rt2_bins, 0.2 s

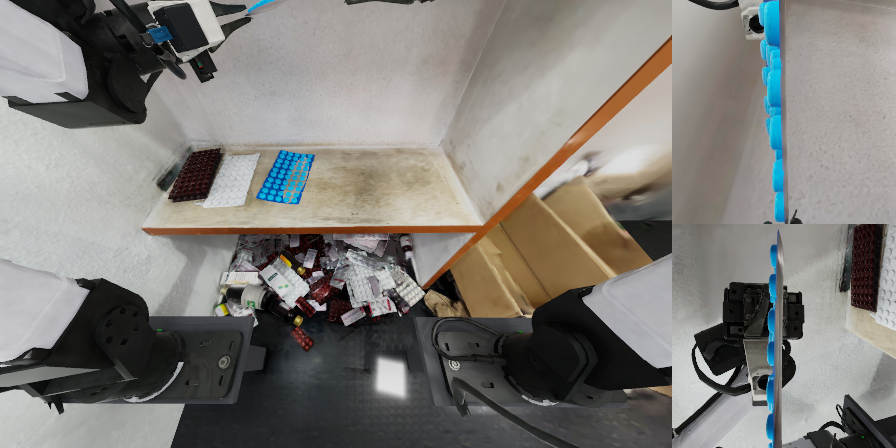R 351 -15 684, 4 95 -31, 1 -32 -95, 43. L 387 136 642, 49 -86 10, -8 -17 -98, 5. Camera 1 1 688, 58 1 -81, 0 -100 -1

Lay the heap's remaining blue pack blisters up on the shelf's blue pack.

0 128 131 127 126 129 128 137 128 128 128 128 128 128 251
